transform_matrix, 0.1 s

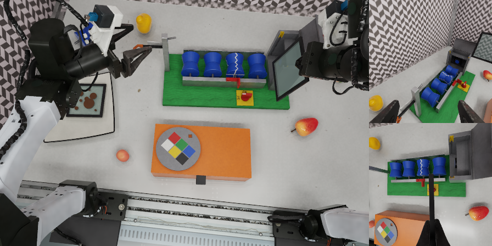R 339 -184 287, 48 26 -84, 8 -97 -25, 5. L 357 187 293, 66 -73 -18, -74 -67 2, 70. Camera -11 50 799, 33 2 -94, 10 -99 1
right matrix: 0.876 0.078 0.476 0.339 -0.054 -0.965 0.256 -0.184 0.479 -0.250 -0.841 0.287; gripper: 0.005
left matrix: 0.135 -0.741 0.658 0.357 -0.120 -0.671 -0.732 0.187 0.984 0.020 -0.180 0.293; gripper: 0.070

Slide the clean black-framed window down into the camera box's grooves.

right matrix: 0.833 0.062 0.550 0.387 0.026 -0.997 0.072 -0.199 0.552 -0.046 -0.832 0.304; gripper: 0.000
left matrix: 0.068 -0.827 0.559 0.372 -0.111 -0.563 -0.819 0.148 0.991 -0.006 -0.130 0.284
